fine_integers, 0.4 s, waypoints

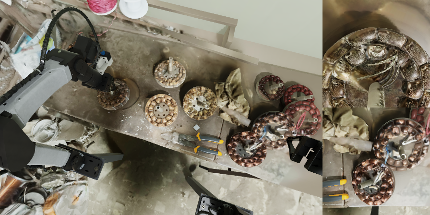R 272 -355 313, 46 1 -89, -2 -100 -2, 93. L 320 282 91, 13 -21 -97, 3 -98 21, 51. Camera 145 -1 762, 23 7 -97, 31 -95 1
27168,-35475,31300,-30391,363,-7422,9320,32010,28239,9139,29250,564,1802,5083

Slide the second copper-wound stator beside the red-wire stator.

27170,-35474,31309,-30389,361,-7427,9320,32061,28225,9162,29220,560,1844,0
